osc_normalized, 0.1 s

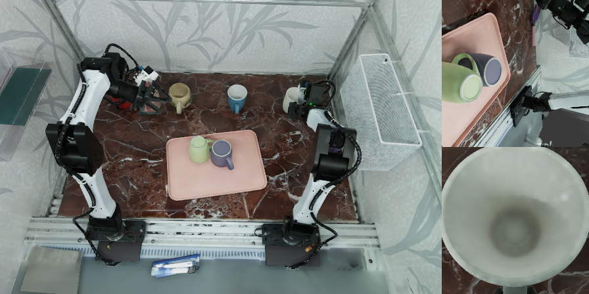R 492 -360 80, 62 2 -78, -3 -100 -5, 13. L 362 145 266, -5 -87 -50, -10 -49 87, 94. Camera -163 -46 989, 46 -1 -89, 2 -100 2

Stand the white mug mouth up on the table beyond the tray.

[0.003, 0.000, -0.010, 0.000, 0.000, 0.000, 1.00, 0.000, 0.000, 0.000, 0.000, 0.000, 0.000, -1.00]
